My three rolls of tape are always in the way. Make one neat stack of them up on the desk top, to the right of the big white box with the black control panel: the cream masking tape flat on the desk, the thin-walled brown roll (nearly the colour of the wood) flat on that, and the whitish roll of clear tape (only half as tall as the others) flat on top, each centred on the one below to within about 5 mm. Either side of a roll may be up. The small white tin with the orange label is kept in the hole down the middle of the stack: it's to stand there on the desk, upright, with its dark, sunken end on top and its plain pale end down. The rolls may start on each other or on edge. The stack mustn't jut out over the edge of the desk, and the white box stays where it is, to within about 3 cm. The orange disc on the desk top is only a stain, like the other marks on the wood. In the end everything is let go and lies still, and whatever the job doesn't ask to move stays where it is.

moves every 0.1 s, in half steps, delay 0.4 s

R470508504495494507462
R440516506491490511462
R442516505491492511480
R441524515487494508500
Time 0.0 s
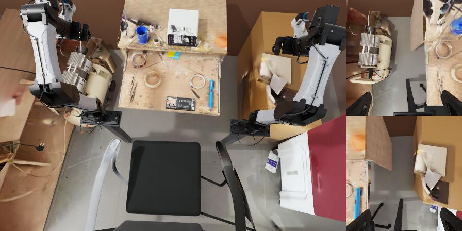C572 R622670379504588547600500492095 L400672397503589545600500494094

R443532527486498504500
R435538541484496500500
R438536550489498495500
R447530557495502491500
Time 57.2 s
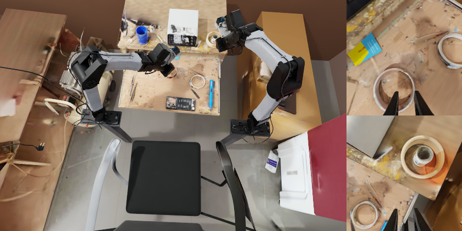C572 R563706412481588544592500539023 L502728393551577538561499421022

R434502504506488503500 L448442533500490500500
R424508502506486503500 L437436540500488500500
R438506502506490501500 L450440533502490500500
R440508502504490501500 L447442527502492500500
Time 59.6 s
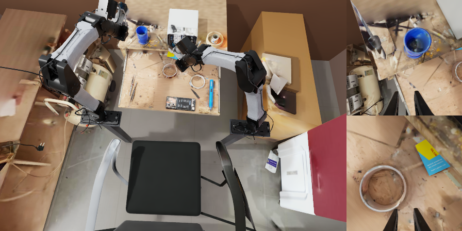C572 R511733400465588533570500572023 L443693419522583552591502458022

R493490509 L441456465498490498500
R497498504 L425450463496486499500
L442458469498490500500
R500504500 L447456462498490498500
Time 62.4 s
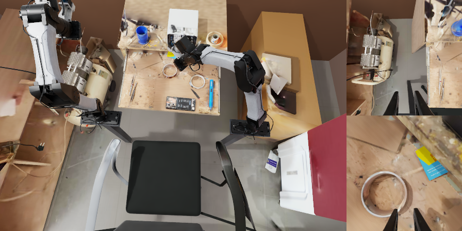C572 R509732402464586535570500571023 L399671397501588547600502494022

hold
hold
hold
hold
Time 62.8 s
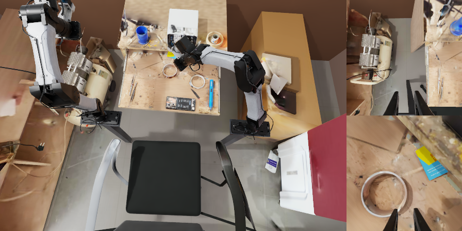C572 R509732402464586535570500571023 L400671397502589546600500494022

hold
R491520509
R486536516
R484540516
R480548519
R480544519500498500500
R478536521
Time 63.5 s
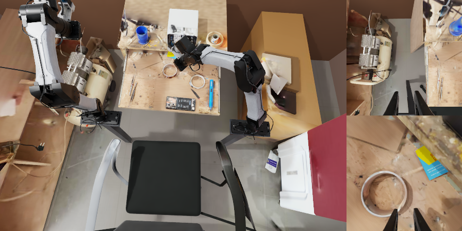C572 R509732402464586535570500571023 L400671397503588547600500494022

R480532521
R484528518
R486528516
R486528516
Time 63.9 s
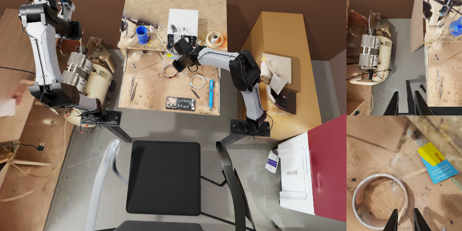C572 R507738403465587534570500571023 L400671397503588547600500494022

R488528516
R488528516
R490524513
R491518511
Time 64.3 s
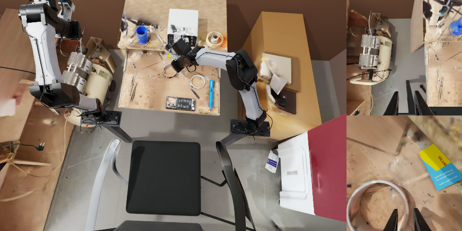C572 R506741405465587535570500571023 L400671397503588547600500494022

R493516509
R493514509
R495514509
R495514509
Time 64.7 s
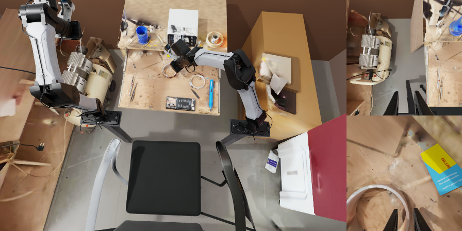C572 R505743406465587535570500571023 L400671397503588547600500494022

R497514506
R499510506
R499502504
R499498504
hold
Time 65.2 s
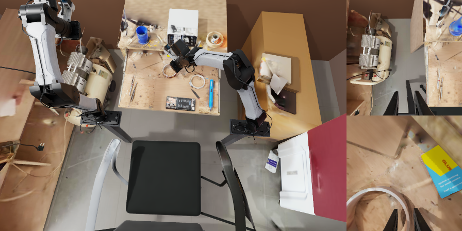C572 R504744406465587535570500571023 L400671397503588547600500494022

hold
hold
hold
R502502498500500500477
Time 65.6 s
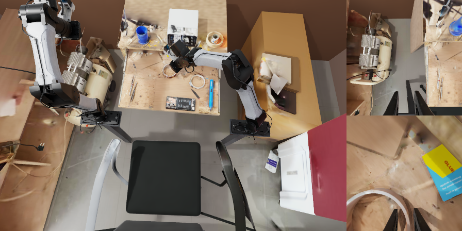C572 R504745407464587535570500572023 L400671397503588547600500494022

R502500498500500500477
R502500498500500500492
R503504496498500498494
R504504498498500498494
R503504496498500498494
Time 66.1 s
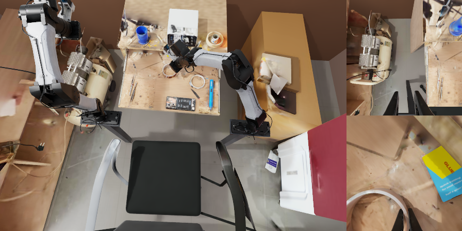C572 R504744407464586535570499572008 L400671397503588547600500494022

R500476500502500502494
R496448502507500507494
R498434502507500507494
R500422500507500509494
R521406489506494503494
R540400479506490497494
R571394473501486490494
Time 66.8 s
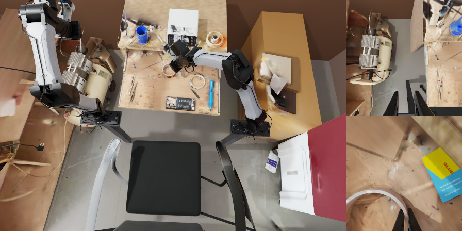C572 R503744407464586536570499572007 L400671397503588547600500494022

R595394474498486486494
R618400489495492489494
R631410500493498489494
R618428507493504493494
